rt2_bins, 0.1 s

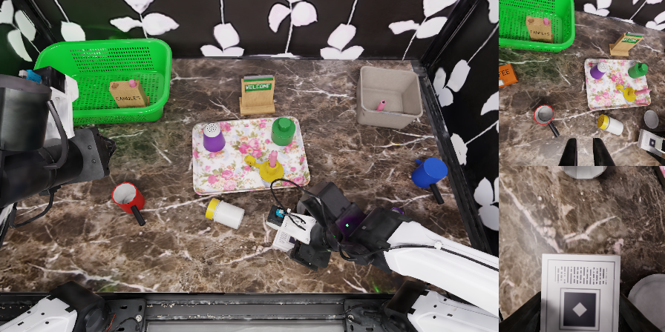R 157 -115 43, 15 39 -91, 93 -38 0, 64. L 238 219 307, 64 -16 -75, 4 -97 24, 16. Camera -3 -2 719, 45 -1 -89, 0 -100 1

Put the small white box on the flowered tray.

0 128 128 128 128 128 128 109 128 128 128 128 128 128 211
